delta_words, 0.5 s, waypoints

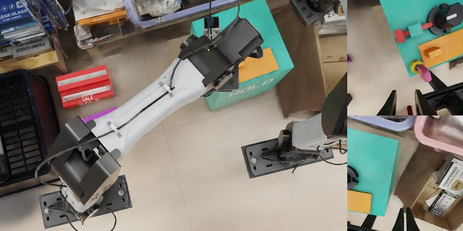R 286 835 378, -8 99 12, 83 0 55, 5. L 88 839 226, 14 98 16, 99 -15 1, 27. Camera 1157, 0 99 17, 100 0 0

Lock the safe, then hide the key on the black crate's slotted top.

R right 0 close 1 L right 33 up 15 away 12 tipnear 11 ccw 18 tipleft 6 open 1
